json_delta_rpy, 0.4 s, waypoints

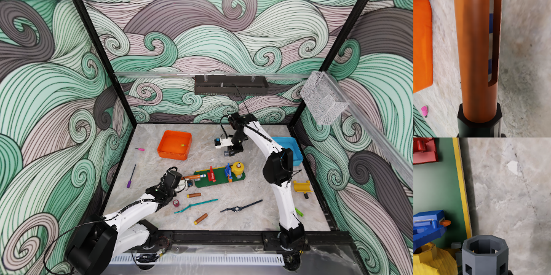R 408 -76 120, -5 25 -97, 100 9 -3, 29. L 260 244 63, 69 14 -71, -70 -12 -70, 26. Camera -135 54 887, 65 0 -76, 1 -100 1

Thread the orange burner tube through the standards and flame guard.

{"right": {"position": {"x": -54.6, "y": 36.4, "z": 30.4}, "rotation": {"roll": 1.7, "pitch": 1.6, "yaw": 3.9}, "grip": 0.00}, "left": {"position": {"x": 6.9, "y": -11.9, "z": 4.3}, "rotation": {"roll": -1.5, "pitch": 0.0, "yaw": 1.0}, "grip": 0.00}}
